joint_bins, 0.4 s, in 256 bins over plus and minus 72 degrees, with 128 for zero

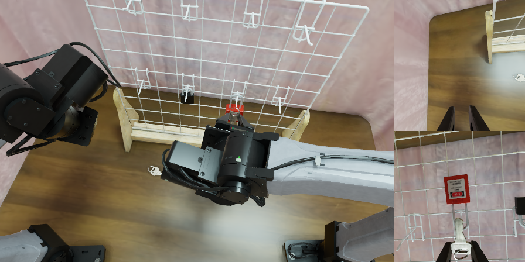R joints 73 86 71 -63 69 -97, 229 -83 251, 91 -20 -36, 24 97 9, 24. L joints -40 68 78 -82 -28 -21, 225 236 259, 51 20 -84, -14 -94 -31, 18. Camera -83 -1 720, 52 -1 -85, -2 -100 0

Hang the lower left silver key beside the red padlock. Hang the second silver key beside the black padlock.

127 130 129 129 128 126 48 128 128 128 128 128 128 49
